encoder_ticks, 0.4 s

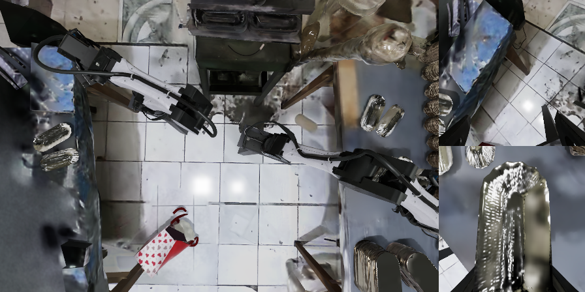R joints -100 121 102 -66 -28 -81, 7 -666 103, 47 -17 -87, -30 -95 2, 66. L joints 82 38 35 -49 0 27, 29 437 136, 9 61 -79, 83 -49 -28, 91. Camera -122 -42 860, 7 0 -100, 34 -94 3
915,3430,3214,1295,1724,1129,66,2979,2484,2444,1488,2054,2360,91

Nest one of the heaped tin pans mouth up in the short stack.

916,3434,3195,1295,1738,1138,26,2976,2483,2444,1489,2047,2357,92
